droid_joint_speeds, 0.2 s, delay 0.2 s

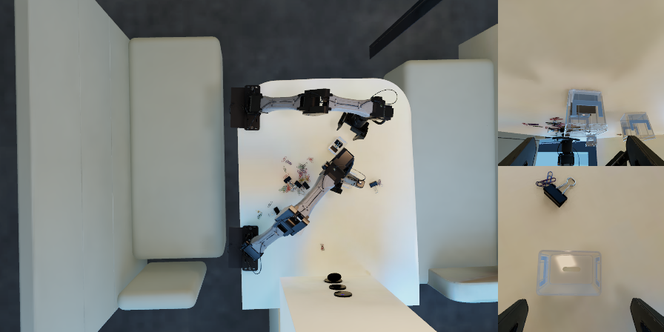R joints 48 135 120 -65 31 67, 394 1 80, 48 -23 -85, -38 -92 4, 92. L joints -4 139 125 -91 29 -59, 406 200 72, -27 -47 -84, 86 -51 0, 80. Camera -43 46 2005, 2 0 -100, 100 1 2

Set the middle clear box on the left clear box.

[0.00, 0.00, -0.01, 0.01, 0.00, 0.00, 0.00, 0.00, -0.02, -0.02, 0.01, -0.01, 0.00, 0.12]
